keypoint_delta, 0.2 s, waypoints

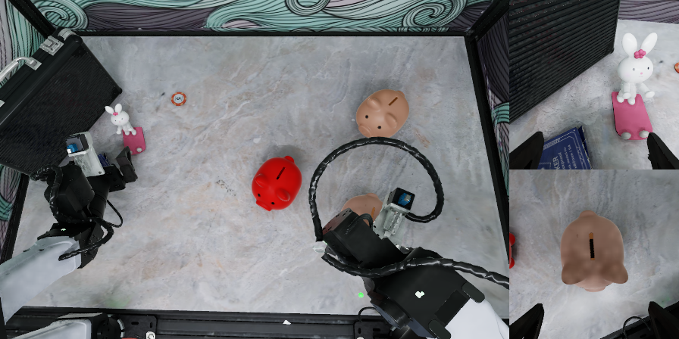R 194 616 45, 19 92 34, 90 -2 -44, 97. L -360 702 244, -19 51 84, 98 0 22, 98. Camera 758, -2 96 29, 100 2 0

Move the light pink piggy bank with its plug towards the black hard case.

R509528514496497505498501508
